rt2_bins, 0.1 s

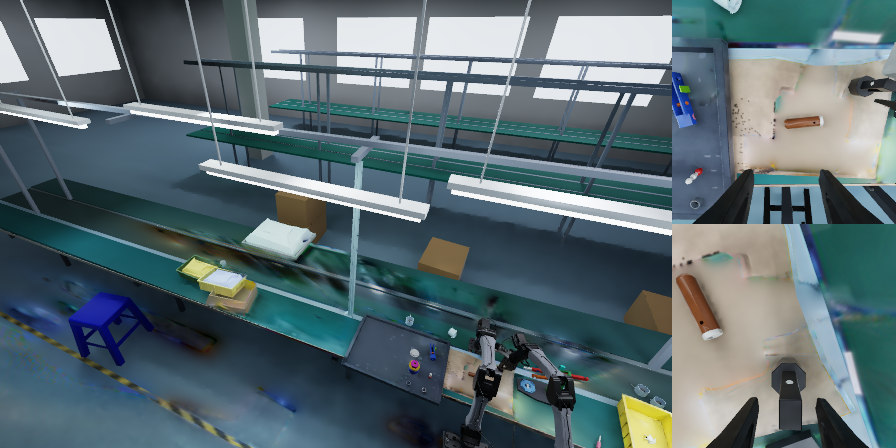R 466 3 99, 18 32 -93, 91 -42 3, 47. L 407 176 216, 28 -4 -96, -9 -100 2, 53. Camera -861 589 1754, 80 25 -54, 30 -95 0

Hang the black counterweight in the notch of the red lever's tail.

0 127 128 127 128 128 132 121 128 128 128 128 128 128 107
